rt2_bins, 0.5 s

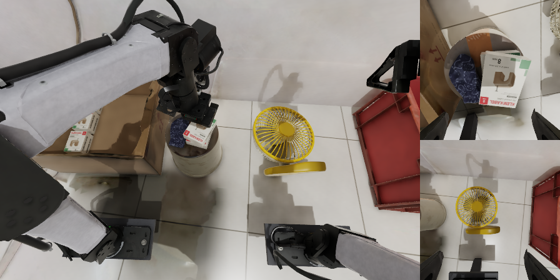R 271 -309 481, 48 -1 -88, -1 -100 1, 92. L 303 64 293, 6 -3 -100, -32 -95 1, 92. Camera 49 -1 724, 41 2 -91, 3 -100 -1

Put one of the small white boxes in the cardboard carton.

0 128 128 128 128 128 128 0 130 124 114 137 141 123 0
